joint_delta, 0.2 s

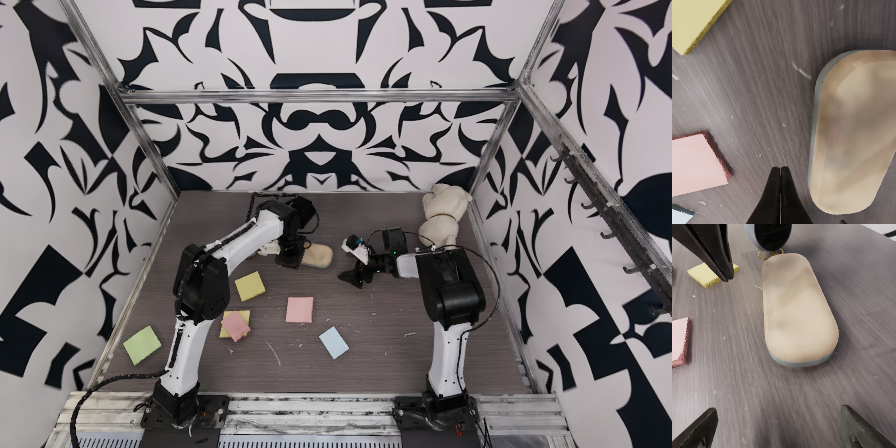R joints 10 117 60 5 -52 -39, 397 -90 46, 22 84 -49, 95 -30 -8, 89. L joints -32 130 114 -72 0 -109, 386 68 76, 4 -1 -100, 98 -22 4, 0. Camera -118 -66 901, 62 1 -78, 1 -100 0

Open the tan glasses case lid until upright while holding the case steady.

R488550552519444460501
